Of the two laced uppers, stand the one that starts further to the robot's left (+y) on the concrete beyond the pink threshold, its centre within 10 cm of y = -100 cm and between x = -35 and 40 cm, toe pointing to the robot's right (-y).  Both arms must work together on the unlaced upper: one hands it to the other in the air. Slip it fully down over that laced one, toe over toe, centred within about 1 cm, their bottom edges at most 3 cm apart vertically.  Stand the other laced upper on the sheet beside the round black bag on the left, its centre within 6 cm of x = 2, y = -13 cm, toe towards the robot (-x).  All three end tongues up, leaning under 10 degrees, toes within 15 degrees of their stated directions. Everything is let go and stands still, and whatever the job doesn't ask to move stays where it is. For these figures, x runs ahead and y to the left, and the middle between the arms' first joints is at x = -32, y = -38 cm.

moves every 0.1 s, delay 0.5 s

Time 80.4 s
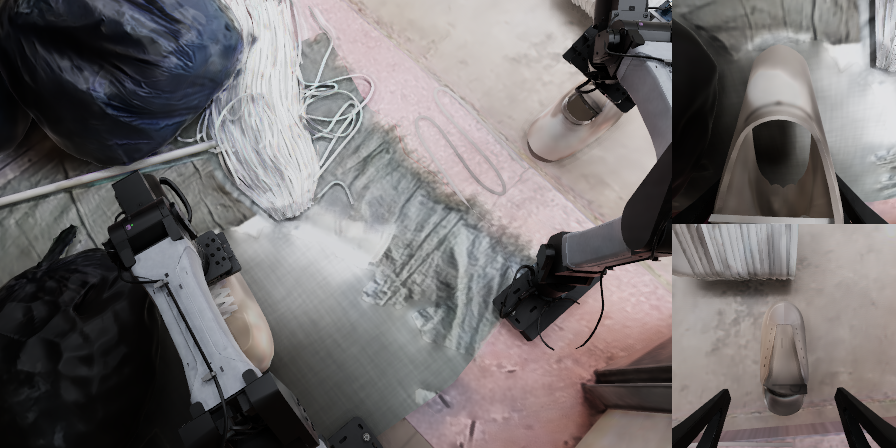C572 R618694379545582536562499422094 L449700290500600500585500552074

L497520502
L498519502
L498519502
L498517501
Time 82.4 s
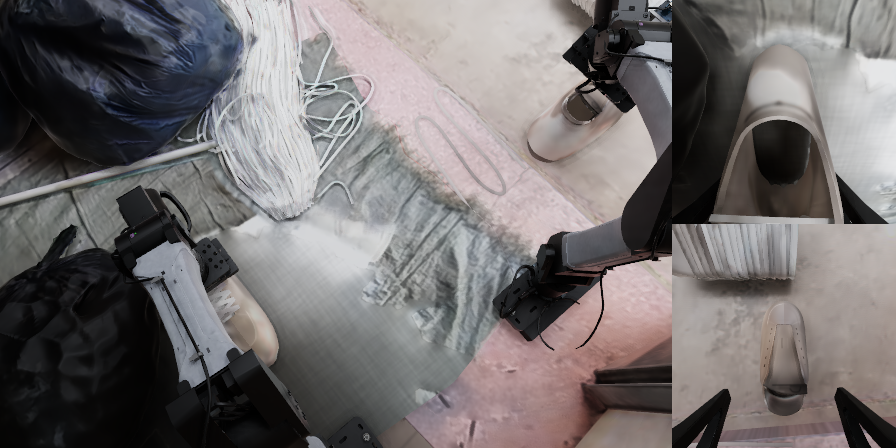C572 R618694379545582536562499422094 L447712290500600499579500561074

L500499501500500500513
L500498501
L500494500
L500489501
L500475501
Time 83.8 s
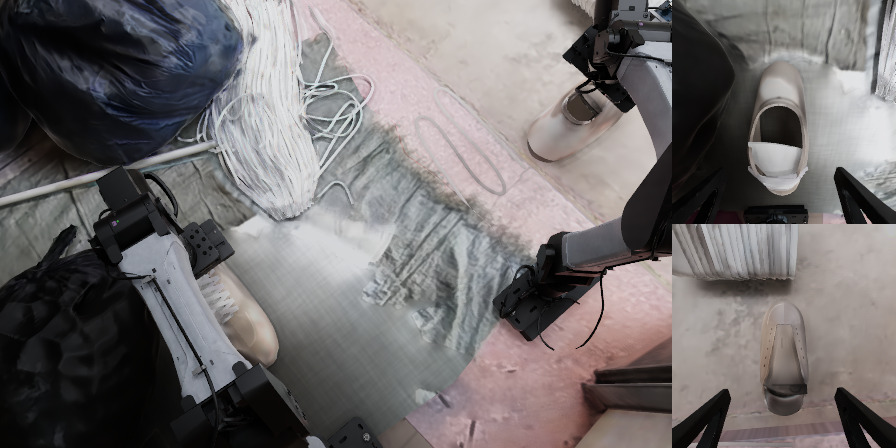C572 R618694379545582536562499422094 L445697293498600503579500561094

L502489497503500502500
L501489498503500502500
L501490498503500502500
L501493499
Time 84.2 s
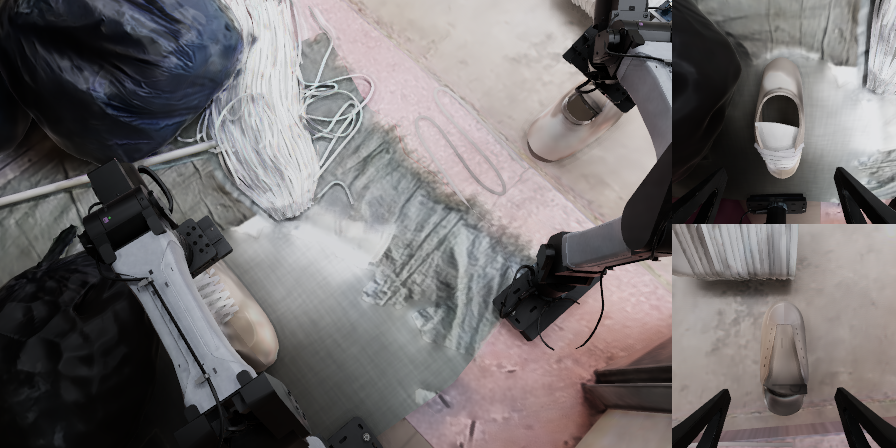C572 R618694379545582536562499422094 L446692292499600501579500561094

L500498499
hold
hold
hold
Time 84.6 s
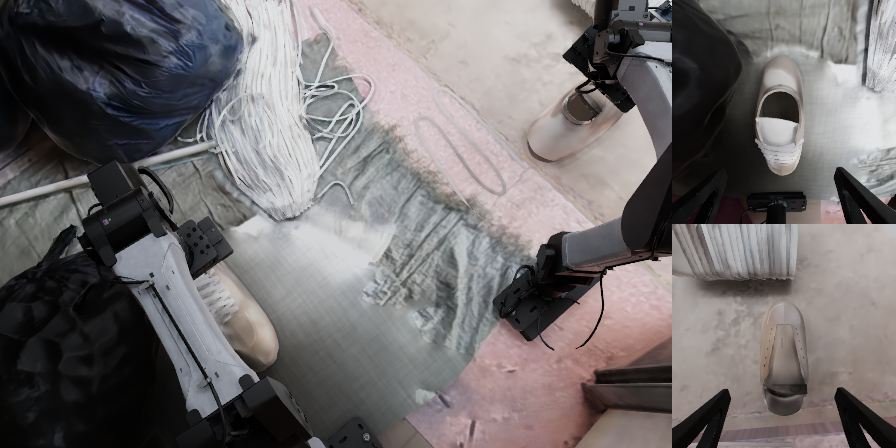C572 R618694379545582536562499422094 L446691291498600502579500561094

hold
hold
hold
hold
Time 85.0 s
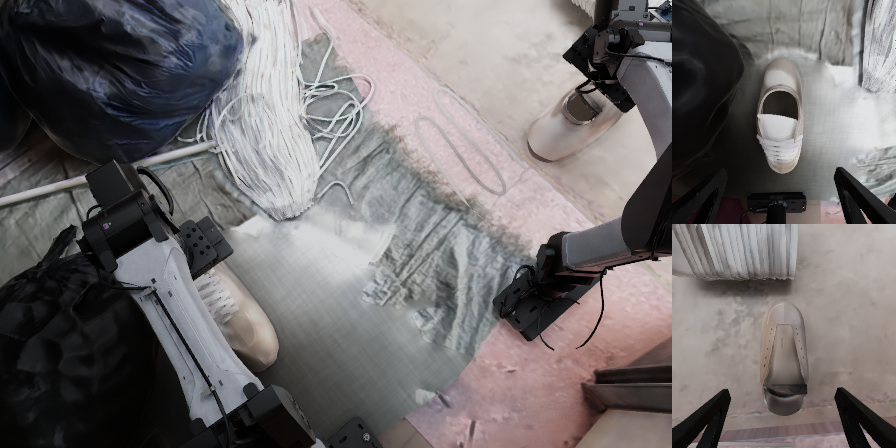C572 R618694379545582536562499422094 L446689291497600504579500561094

hold
hold
hold
hold
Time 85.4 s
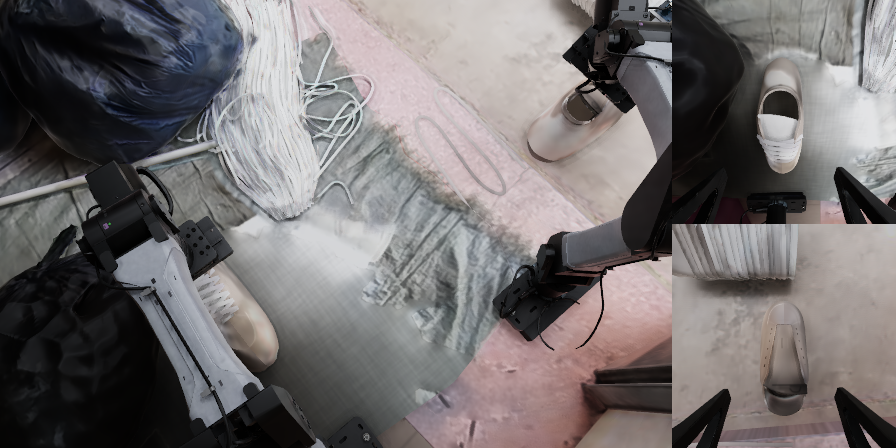C572 R618694379545582536562499422094 L446689291497600504579500561094

hold
hold
hold
hold
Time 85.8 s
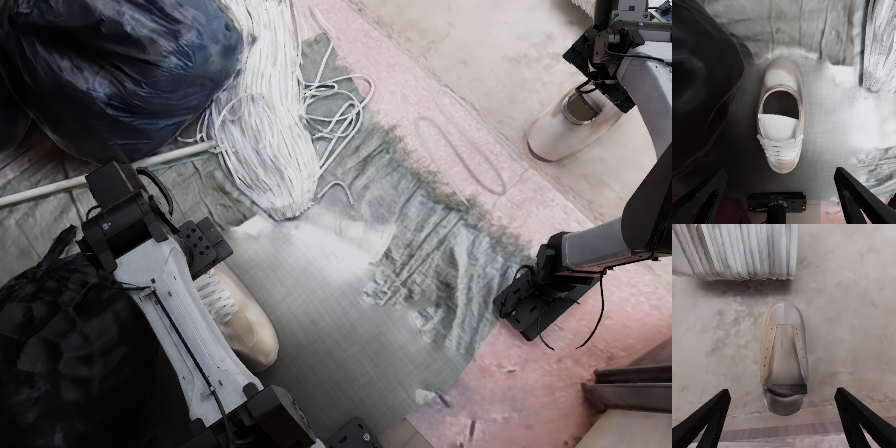C572 R618694379545582536562499422094 L446689291497600504579500562094

hold
hold
hold
hold
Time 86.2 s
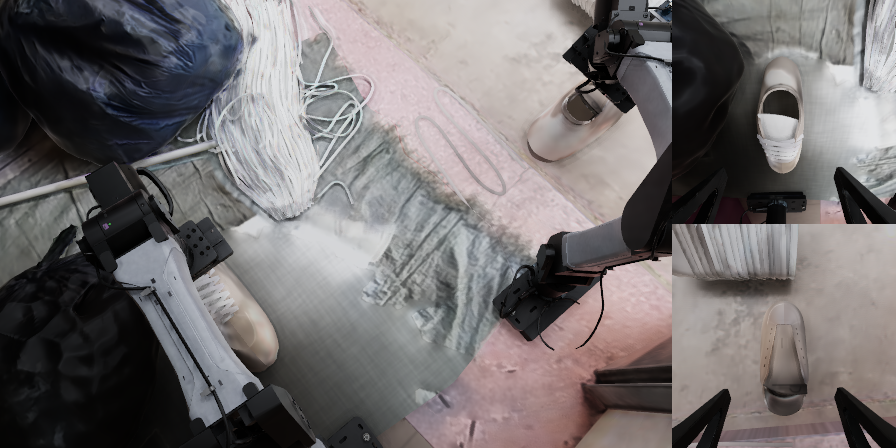C572 R618694379545582536562499422094 L446689291498600503579500562094

done
